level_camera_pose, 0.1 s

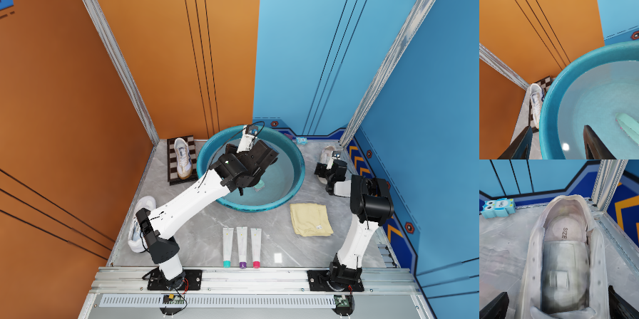R 468 835 644, 23 44 87, 97 0 -26, 95. L -18 507 468, -24 37 90, 90 44 6, 50. Camera 882, 0 77 64, 100 0 0
R617709411523544587597500474095 L495627367476537590590544506050

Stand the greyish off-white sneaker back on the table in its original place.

R617711409523548585597500474095 L495627367476537590589544506050
